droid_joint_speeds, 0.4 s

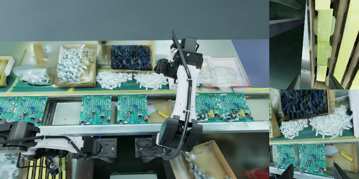R joints -15 81 85 -71 -24 0, 316 -170 261, 47 31 -83, -7 -92 -38, 59. L joints 90 128 43 -13 1 -99, 3 389 -142, 2 -14 -99, -17 98 -14, 43. Camera -118 -26 872, 48 -2 -88, -2 -100 1

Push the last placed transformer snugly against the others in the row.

[0.00, 0.00, 0.00, 0.00, 0.00, 0.00, 0.34, -0.08, -0.80, -0.09, -0.54, -0.13, 1.16, 0.34]
